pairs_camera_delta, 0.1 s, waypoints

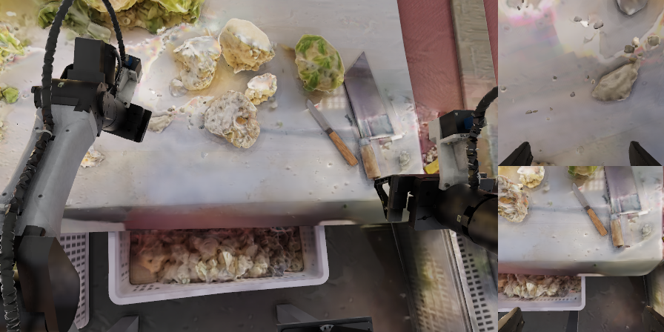R 238 28 505, -16 -23 96, 99 -2 17, 93. L -253 -95 706, -5 -3 100, 95 32 6, 75. Camera 771, 15 -24 -96

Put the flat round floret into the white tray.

R: position x=+0 y=+0 z=+0 | L: position x=+33 y=-31 z=+3 rotation rx=+5.0 ry=+1.3 rz=-0.3 grip=-6
